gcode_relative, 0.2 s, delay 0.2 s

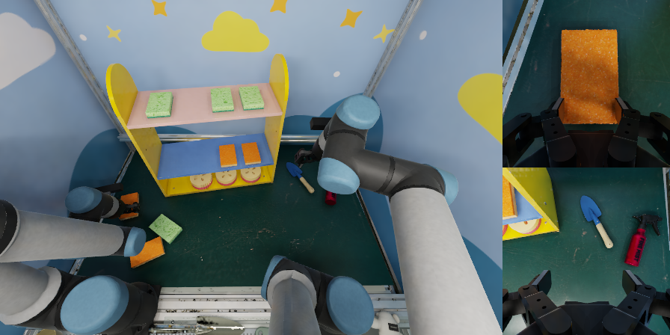R 380 -275 292, 31 1 -95, 0 -100 -1, 85. L 329 446 27, 32 11 -94, 31 -95 -1, 56. Camera -49 -58 800, 63 -1 -78, 0 -100 2

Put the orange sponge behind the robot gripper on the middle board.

T1 G91 G1 X0.0 Y0.0 Z0.0 A0.0 B0.0 C0.0 S85.0
T2 G91 G1 X1.1 Y-34.4 Z12.4 A0.8 B-1.5 C10.5 S15.5
